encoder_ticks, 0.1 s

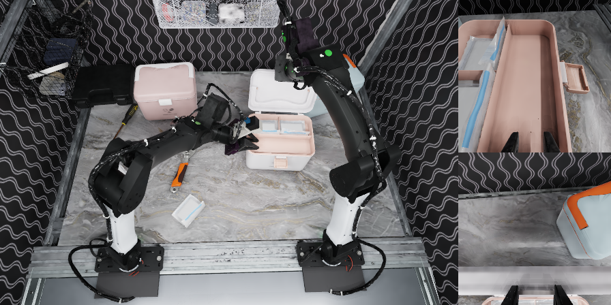R joints 20 112 126 -65 16 18, 478 -180 298, 66 -5 -75, -7 -100 0, 31. L joints -36 111 77 -11 46 38, 320 -81 141, -4 -87 -50, -100 6 -2, 25. Camera -99 17 897, 46 -2 -89, -3 -100 1
2279,3324,3486,1307,2234,2258,31,1639,3314,2926,1918,2576,2486,25

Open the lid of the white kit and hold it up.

2274,3345,3518,1284,2211,2248,27,1647,3314,2950,1858,2568,2500,24
